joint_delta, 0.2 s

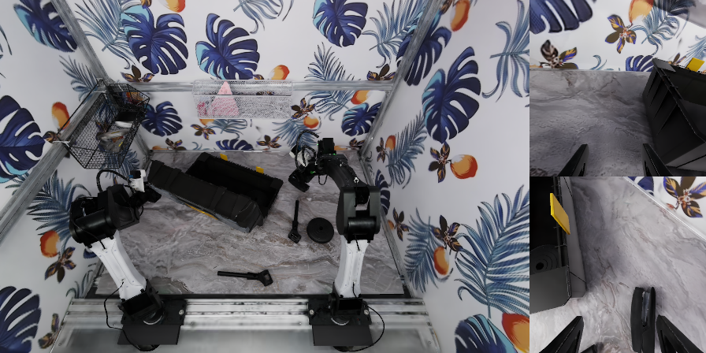R joints 2 120 97 -35 -33 -38, 512 -195 128, 42 56 -72, 77 -63 -5, 68. L joints 27 126 56 52 52 -1, 488 406 82, 88 -44 -19, -38 -88 26, 50. Camera -125 -60 894, 63 0 -78, 0 -100 0

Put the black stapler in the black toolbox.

R458512445582521496501 L500500500500500500499
